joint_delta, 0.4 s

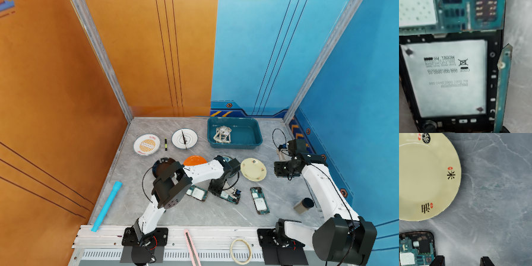R joints -6 70 58 -59 -2 -5, 256 -326 142, 32 0 -95, 0 -100 0, 27. L joints -57 121 90 -60 1 59, 212 -26 21, -1 2 -100, -90 44 2, 47. Camera -125 64 874, 65 0 -76, 1 -100 0

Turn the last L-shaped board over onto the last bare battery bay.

L500500500501500500513
